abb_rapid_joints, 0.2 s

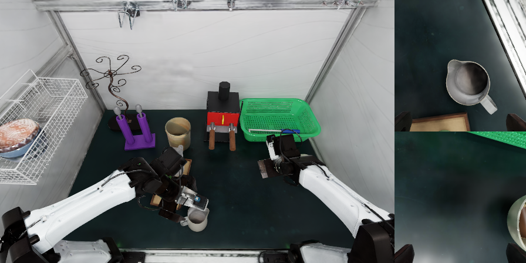R joints 9 75 49 -34 14 -4, 323 -287 111, 52 -15 -84, 12 -96 24, 93. L joints -47 76 62 -56 22 63, 152 53 157, -5 -49 -87, -91 37 -16, 94. Camera -78 14 792, 65 1 -76, 1 -100 -1
T_ROB_R: MoveAbsJ [9.0,75.3,49.2,-33.9,13.6,-4.4], vmax, fine, tool0;
T_ROB_R: g_MoveTo 92.7;
T_ROB_L: MoveAbsJ [-47.2,75.8,62.1,-55.8,21.7,63.4], vmax, fine, tool0;
T_ROB_L: g_MoveTo 93.6;

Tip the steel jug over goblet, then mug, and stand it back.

T_ROB_R: MoveAbsJ [-7.3,82.0,55.5,-35.3,3.1,-18.0], vmax, fine, tool0;
T_ROB_R: g_MoveTo 93.8;
T_ROB_L: MoveAbsJ [-48.2,78.2,59.1,-54.0,19.2,49.3], vmax, fine, tool0;
T_ROB_L: g_MoveTo 93.8;
